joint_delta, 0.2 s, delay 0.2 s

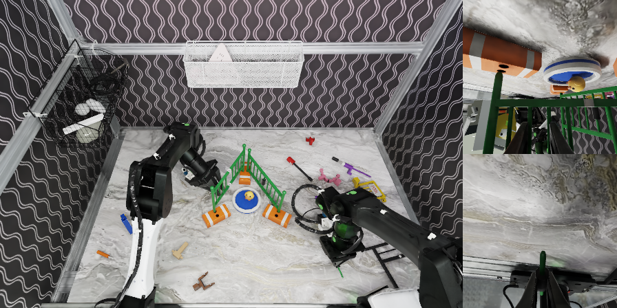R joints 22 80 49 -74 -2 8, 140 -242 75, -25 -6 -97, 22 -98 0, 11. L joints -12 136 119 -91 43 -66, 365 105 101, -37 -61 -70, 86 -50 -2, 24. Camera -125 56 891, 63 1 -78, 0 -100 -1

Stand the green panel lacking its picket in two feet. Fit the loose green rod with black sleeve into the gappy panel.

R500500500500500500489 L500504481536498499489
